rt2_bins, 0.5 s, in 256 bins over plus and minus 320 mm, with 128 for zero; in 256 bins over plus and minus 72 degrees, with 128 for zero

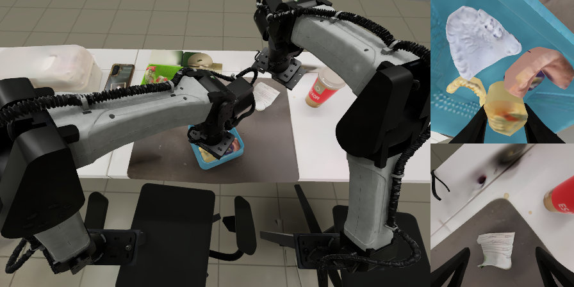R 491 -185 90, 29 -27 -92, -64 -77 2, 94. L 259 19 48, 0 1 -100, -55 -83 0, 48. Camera 59 8 546, 40 0 -92, 2 -100 1

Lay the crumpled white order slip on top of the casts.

0 128 129 128 128 127 128 0 128 129 130 128 129 128 85
